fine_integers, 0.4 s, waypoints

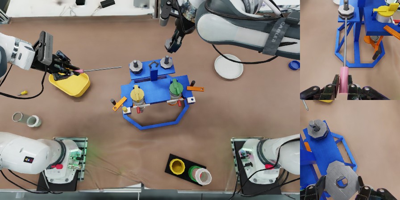R 419 -52 389, 7 26 -96, 96 -28 -1, 59. L 332 367 331, 10 -59 -80, -99 -16 0, 16. Camera -14 30 934, 33 2 -94, 0 -100 -2
41931,-5214,38935,-23656,-17629,-3186,5851,33186,36700,33095,20134,-17132,6755,1565

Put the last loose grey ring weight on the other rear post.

39807,-3617,38281,-23620,-17828,-3311,1846,33221,36757,33097,20219,-17085,6717,43
